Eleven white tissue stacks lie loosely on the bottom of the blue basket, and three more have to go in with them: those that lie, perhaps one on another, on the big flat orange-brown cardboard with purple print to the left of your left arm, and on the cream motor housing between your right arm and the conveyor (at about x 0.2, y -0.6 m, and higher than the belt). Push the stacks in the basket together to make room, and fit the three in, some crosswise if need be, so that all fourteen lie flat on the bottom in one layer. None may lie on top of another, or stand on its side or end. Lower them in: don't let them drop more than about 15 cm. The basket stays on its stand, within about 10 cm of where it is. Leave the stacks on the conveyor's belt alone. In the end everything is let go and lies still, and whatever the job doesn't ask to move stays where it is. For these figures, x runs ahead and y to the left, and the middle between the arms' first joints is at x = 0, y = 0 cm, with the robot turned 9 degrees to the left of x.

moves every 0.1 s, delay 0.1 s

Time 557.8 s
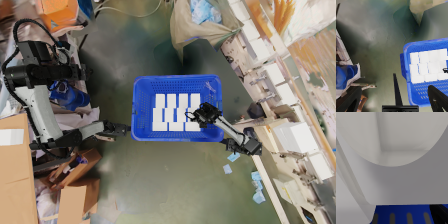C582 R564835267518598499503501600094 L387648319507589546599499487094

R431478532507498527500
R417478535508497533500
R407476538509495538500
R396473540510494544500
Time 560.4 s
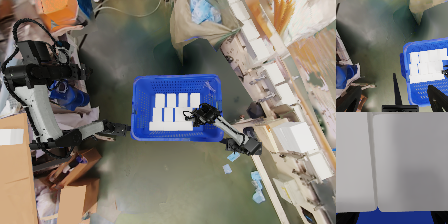C582 R541834268473596499502501600094 L387648319507589546599499487094

R524439500499501483500
R517415503500501484500
R511409505502500487500
R514412501501501489500
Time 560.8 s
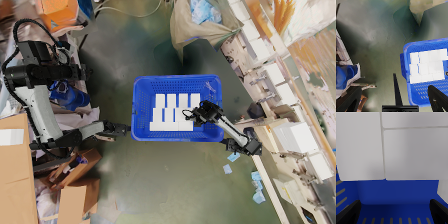C582 R541814269481598498501503600094 L387648319507589546599499487094

R524415494500502489500
R530417491498502488500
R532418489498502488500
R531417492498502489500
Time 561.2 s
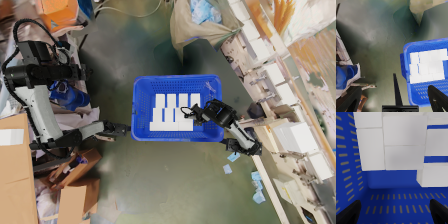C582 R538784271481598500501500600094 L387648319507589546599499487094

R532416494498502489500
R539419498497504488500
R547423502497505487500
R558429507496507486500
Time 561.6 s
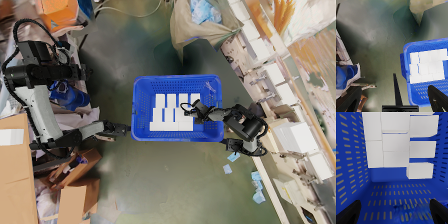C582 R535757274478597503501497600094 L387648319507589546599499487094

R564432513496508486500
R566434519497508487500
R566433523499508488500
R571437520500508488500
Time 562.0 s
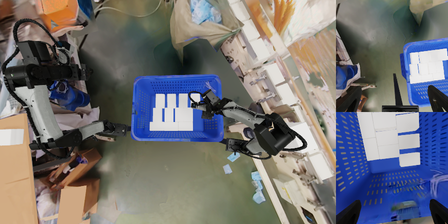C582 R546728283479598506512496599094 L387648319507589546599499487094

R576440517499508488500
R583445510499508488500
R586447507499509488500
R589449496499509488500
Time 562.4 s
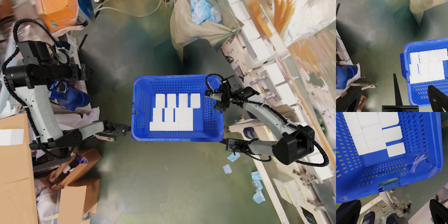C582 R564706294482597514525491596094 L387648319507589546599499487094

R589450489499510488500
R589453477498510488500
R587454469498511489500
R585457458498512489500
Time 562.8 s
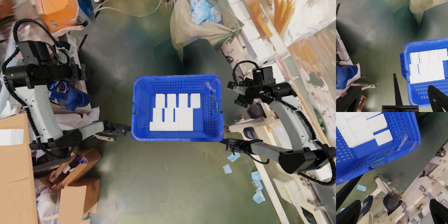C582 R588688297488597521539484591094 L387648319507589546599499487094

R582460451498513489500
R578464441497515489500
R574467436497516489500
R569474430497518489500
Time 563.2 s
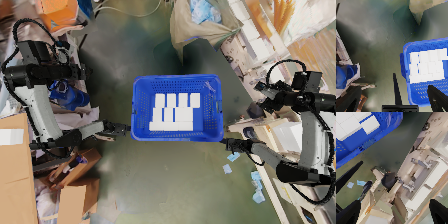C582 R613673286498596529555477580094 L387648319507589546599499487094

R564478426497519490500
R557486426497519490500
R551491428497519490500
R541499432498518491500
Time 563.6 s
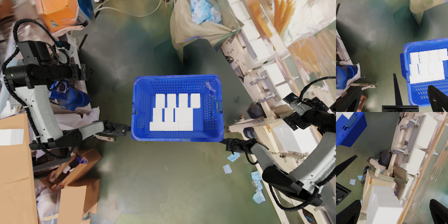C582 R636664266516594531572467561094 L387648319507589546599499487094

R534505434498519492500
R526516439497517496500
R523523444496516499500
R523534461495511507500
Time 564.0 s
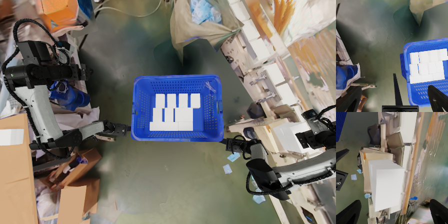C582 R647662245532591525583460539094 L387648319507589546599499487094

R525541474494506513500
R518535488495501512500
R512527493497499508500
R505517494498499504500
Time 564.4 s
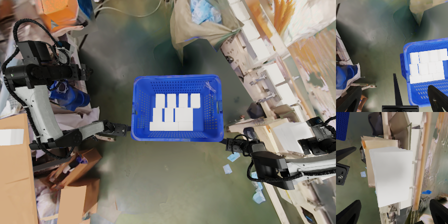C582 R654670238525595519590470533094 L387648319507589546599499487094

R500509494
R499509494
R499509494
R498509495
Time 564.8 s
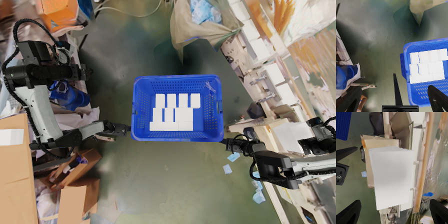C582 R655671237524595519590471533094 L387648319507589546599499487094

R498506497
R499502498
hold
hold
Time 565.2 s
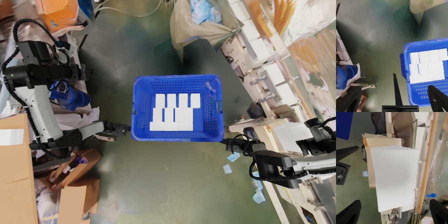C582 R654673237523596518590472534094 L387648319507589546599499487094

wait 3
R504508501499502504500
R508516503498503509500
R512522504498503513500
R515526504498505515500
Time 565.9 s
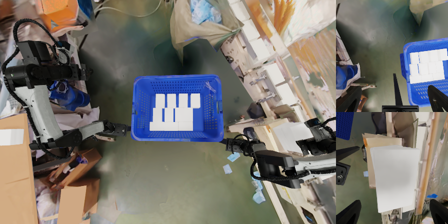C582 R655675237519596518591476534094 L387648319507589546599499487094

R511517503498504510500
R507507503499503505500
R503501502
R502500502
